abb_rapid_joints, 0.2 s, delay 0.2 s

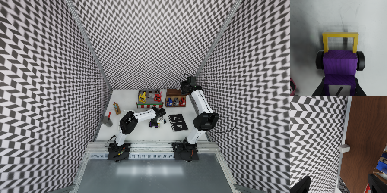R joints -2 103 106 -45 -2 81, 502 -314 283, 73 0 -68, -68 -14 -72, 81. L joints -58 117 90 -62 -1 36, 205 -22 57, 0 -1 -100, -100 8 0, 38. Camera -112 59 896, 63 1 -77, 0 -100 -1
T_ROB_R: MoveAbsJ [-2.3,103.1,105.7,-44.8,-1.6,81.0], vmax, fine, tool0;
T_ROB_R: g_MoveTo 81.3;
T_ROB_L: MoveAbsJ [-58.4,116.8,89.5,-62.1,-1.2,35.8], vmax, fine, tool0;
T_ROB_L: g_MoveTo 37.8;

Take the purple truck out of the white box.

T_ROB_R: MoveAbsJ [-2.8,83.1,82.5,-36.0,-1.3,58.3], vmax, fine, tool0;
T_ROB_R: g_MoveTo 79.9;
T_ROB_L: MoveAbsJ [-58.4,118.0,88.4,-59.9,-1.4,36.0], vmax, fine, tool0;
T_ROB_L: g_MoveTo 0.0;
